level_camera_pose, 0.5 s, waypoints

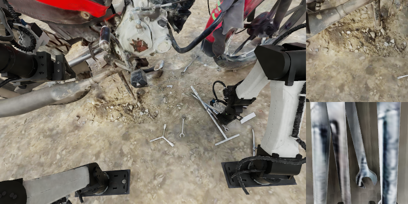R 307 736 296, 1 100 -1, 86 -1 51, 23. L -330 249 275, -3 88 48, 100 2 3, 94. Camera 761, -11 84 53, 99 13 0
R577684324501600499586499551023 L418562319497588548600502503094

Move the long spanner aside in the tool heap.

R576685323499600498586502552000
